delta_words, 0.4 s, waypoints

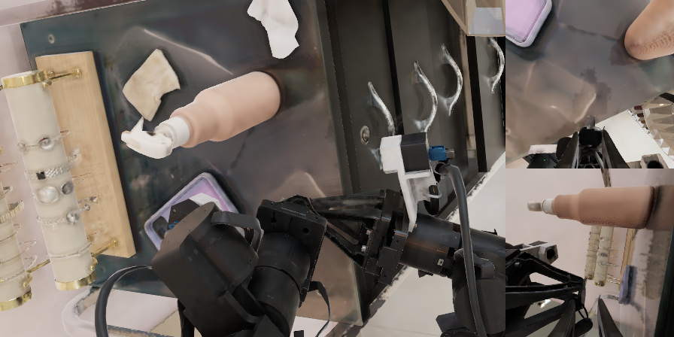R -294 607 -325, -93 -31 20, -30 95 7, 19. L -310 584 -320, -32 94 7, 23 0 97, 20. Camera 1543, -49 79 -38, 85 53 0

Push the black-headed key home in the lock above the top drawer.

R close 1 L right 1 down 8 tipnear 1 tipright 1 close 6
